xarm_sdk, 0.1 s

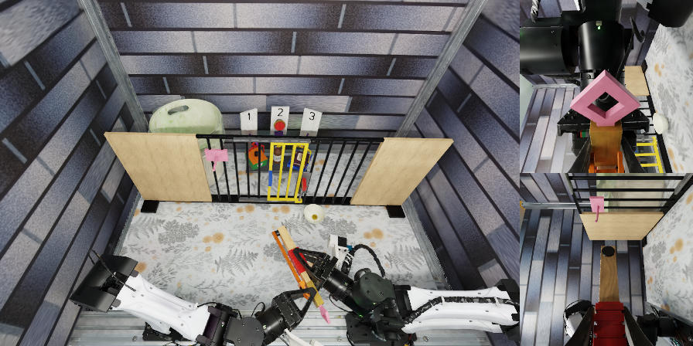R 124 -34 255, 63 78 0, 0 0 -100, 27. L 29 -54 254, 54 -84 -2, 0 2 -100, 24. Camera -128 70 886, 64 -1 -77, 0 -100 1
right.set_servo_cartesian([124.4, -33.9, 255.4, -90.0, -0.1, -38.8])
right.set_gripper_position(238)
left.set_servo_cartesian([28.9, -54.0, 253.9, -91.3, 0.5, -147.4])
left.set_gripper_position(218)

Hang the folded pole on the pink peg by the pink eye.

right.set_servo_cartesian([124.4, -32.9, 255.6, -90.3, -0.3, -38.8])
right.set_gripper_position(493)
left.set_servo_cartesian([28.9, -53.6, 252.7, -91.6, 0.7, -147.4])
left.set_gripper_position(0)
